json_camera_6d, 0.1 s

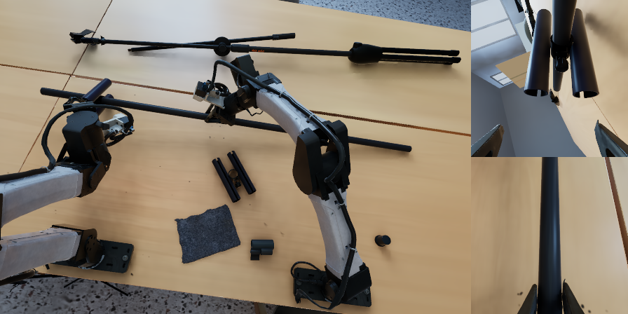R -85 -128 779, -75 22 62, 9 -90 43, 23. L -419 -113 657, -57 -62 55, -20 75 64, 91. Camera 716, 8 -41 -91
{"right": {"position": [-0.085, -0.128, 0.779], "rotation": [-0.655, -0.382, -0.652, 0.091, -0.897, 0.433], "gripper": 0.023}, "left": {"position": [-0.419, -0.113, 0.657], "rotation": [0.801, -0.252, 0.544, -0.198, 0.745, 0.636], "gripper": 0.091}}

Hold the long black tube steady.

{"right": {"position": [-0.087, -0.122, 0.790], "rotation": [-0.664, -0.384, -0.642, 0.091, -0.893, 0.440], "gripper": 0.000}, "left": {"position": [-0.417, -0.111, 0.638], "rotation": [0.802, -0.250, 0.542, -0.199, 0.745, 0.637], "gripper": 0.092}}
